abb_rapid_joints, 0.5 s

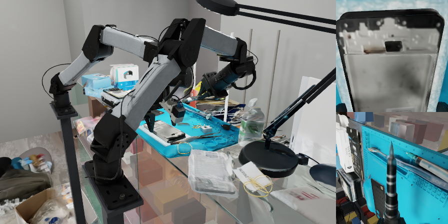R joints 11 141 124 -71 -49 4, 448 -88 95, -13 75 -65, 9 -64 -76, 14. L joints -59 146 132 -73 2 27, 253 -123 27, -1 -6 -100, -100 -7 1, 91. Camera -141 -825 371, 48 81 -34, 86 -51 0
T_ROB_R: MoveAbsJ [11.5,140.6,124.0,-71.3,-49.4,3.9], vmax, fine, tool0;
T_ROB_R: g_MoveTo 14.0;
T_ROB_L: MoveAbsJ [-59.0,145.8,131.8,-73.2,2.3,27.0], vmax, fine, tool0;
T_ROB_L: g_MoveTo 91.4;

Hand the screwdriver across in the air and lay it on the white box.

T_ROB_R: g_MoveTo 0.0;
T_ROB_L: MoveAbsJ [-57.3,138.6,129.9,-73.5,4.5,22.3], vmax, fine, tool0;
T_ROB_L: g_MoveTo 92.2;
